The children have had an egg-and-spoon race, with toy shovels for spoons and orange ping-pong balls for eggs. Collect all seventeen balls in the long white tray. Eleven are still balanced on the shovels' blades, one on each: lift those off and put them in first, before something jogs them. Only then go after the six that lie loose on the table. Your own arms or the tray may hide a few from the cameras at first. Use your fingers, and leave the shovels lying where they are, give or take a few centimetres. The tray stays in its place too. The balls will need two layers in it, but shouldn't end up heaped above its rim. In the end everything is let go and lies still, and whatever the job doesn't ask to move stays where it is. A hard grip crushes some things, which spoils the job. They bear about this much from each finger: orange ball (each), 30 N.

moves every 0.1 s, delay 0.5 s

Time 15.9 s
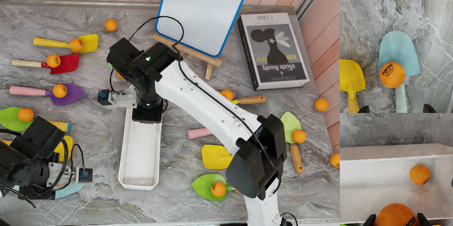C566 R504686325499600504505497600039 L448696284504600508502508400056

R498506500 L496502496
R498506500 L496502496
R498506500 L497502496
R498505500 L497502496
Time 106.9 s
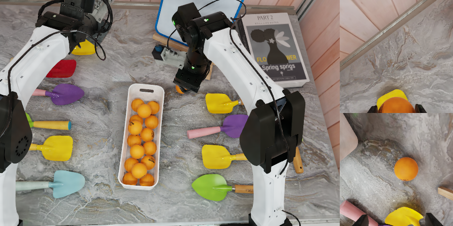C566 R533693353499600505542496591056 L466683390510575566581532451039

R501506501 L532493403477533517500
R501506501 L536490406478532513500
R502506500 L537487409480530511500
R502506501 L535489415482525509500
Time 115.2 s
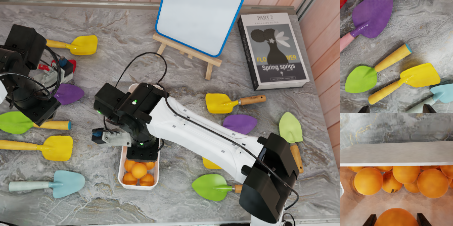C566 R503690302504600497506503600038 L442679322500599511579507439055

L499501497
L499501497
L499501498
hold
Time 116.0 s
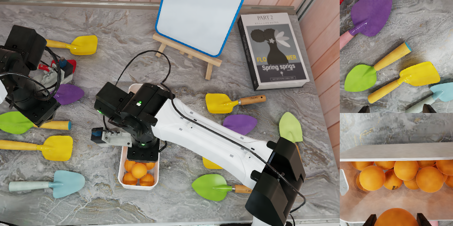C566 R503687301501600499505501600038 L441679322500599510579507439055

hold
hold
R501511501
R502521502
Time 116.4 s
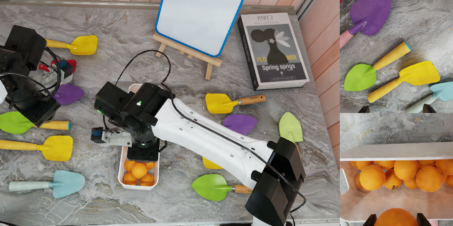C566 R503686301501600499505501600038 L441679322500599510579507439055

R502530502
R501534504
R498529506
R496524507
R496519506501499501514
R498517505501499500511
R500515503500499499507
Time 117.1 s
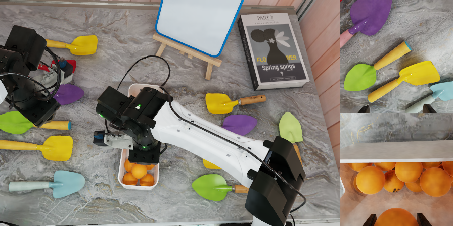C566 R504691301503600498505502600038 L441679322500599510579506439055

R502515502
R503503501
R505492500
R510474501502500505500
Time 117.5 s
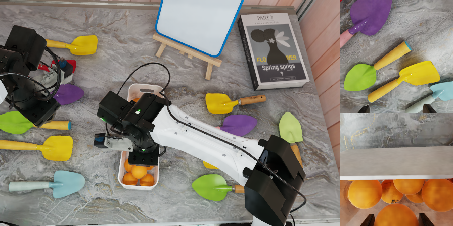C566 R503696301501600500505500600046 L441679322500599510579506439055

R514457501505500512500
R523449502509500523505
R529447504512499531505
R531457508513499534506
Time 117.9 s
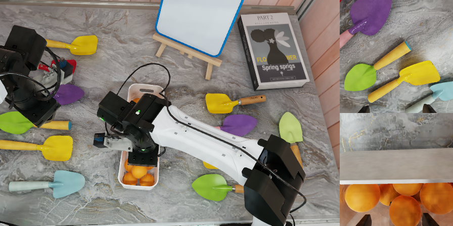C566 R503696302500600501505499600050 L441679322500599510579506439055

R523464513514497535500
R515472514512496529500
R510475513509494523500
R503481510506494515500
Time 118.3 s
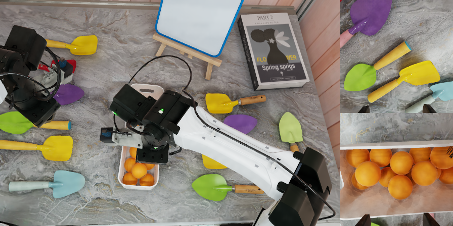C566 R508683302488599507506494600052 L441679322500599510579506439055

R500488507503494509500
R497495503502495506500
R495496502502496505500
R495497502501497504500
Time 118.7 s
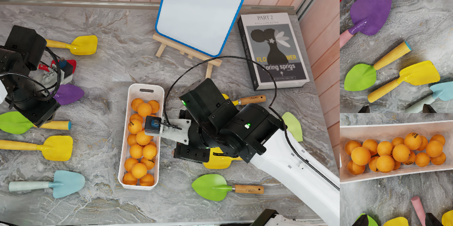C566 R521671305460590519513485598056 L441679322500599510579506439055

R496497502501498504500
R496497503501498504500
R496497503501498504500
R496497503501499504500
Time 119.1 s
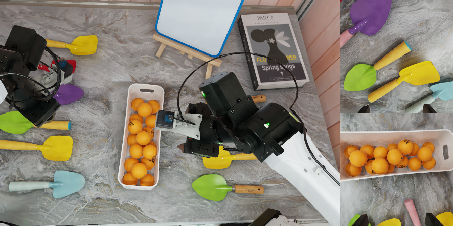C566 R523668306453586520511483598056 L441679322500599510579506439055

R496497503501499503500
R496497503501499503500
R496497503502499503500
R496497503501499503500
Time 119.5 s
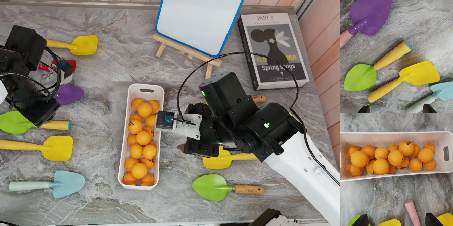C566 R523668306452586520510483598056 L441679322500599510579506439055

R497497503501499503500
R497497503501499503500
R496497503501499503500
R496497503501499503500
R496497503501499503500
R496497503501499503500
R496497503501499503500
R497497503501499503500
R497498503502499503500
R497498503
R497498503
R498499502
R499500502
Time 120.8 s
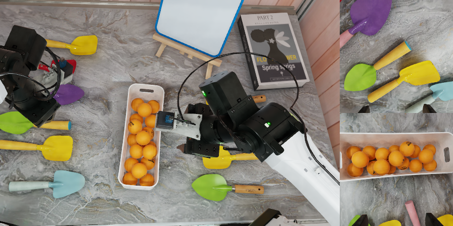C566 R523667306451585519509483598056 L441679322500599510579506439055

R499500502
hold
hold
hold
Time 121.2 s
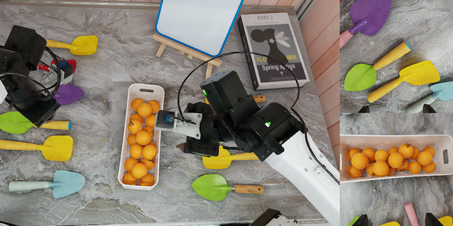C566 R522667306450585519509483598056 L441679322500599510579506439055

hold
hold
hold
hold
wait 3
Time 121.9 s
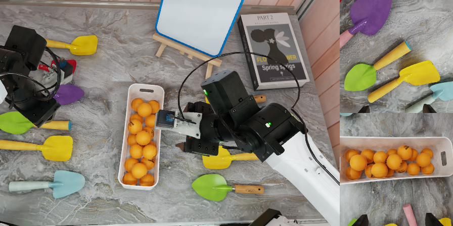C566 R522667307449584520509482598056 L441679322500599510579506439055

done
